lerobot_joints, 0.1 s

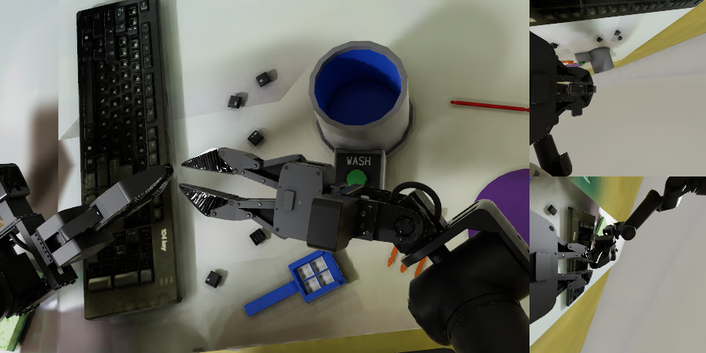R joints 0 -20 22 -70 1 -47 43, 367 2 151, 35 94 -4, 87 -31 38, 19. L joints -4 17 -10 -68 55 42 -70, 378 38 149, 35 -90 25, -35 12 93, 15. Camera 117 -222 849, 31 18 -93, -9 -97 -22
{"right_j1.pos": -0.3, "right_j2.pos": -19.6, "right_j3.pos": 22.5, "right_j4.pos": -69.9, "right_j5.pos": 1.2, "right_j6.pos": -46.9, "right_j7.pos": 43.4, "right_grip.pos": 21, "left_j1.pos": -4.2, "left_j2.pos": 16.6, "left_j3.pos": -9.6, "left_j4.pos": -67.7, "left_j5.pos": 54.6, "left_j6.pos": 41.6, "left_j7.pos": -70.2, "left_grip.pos": 17}

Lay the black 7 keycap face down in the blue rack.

{"right_j1.pos": -0.5, "right_j2.pos": -19.5, "right_j3.pos": 22.5, "right_j4.pos": -69.7, "right_j5.pos": 1.2, "right_j6.pos": -46.9, "right_j7.pos": 43.2, "right_grip.pos": 21, "left_j1.pos": -4.2, "left_j2.pos": 16.6, "left_j3.pos": -9.6, "left_j4.pos": -67.8, "left_j5.pos": 54.7, "left_j6.pos": 41.4, "left_j7.pos": -70.2, "left_grip.pos": 11}
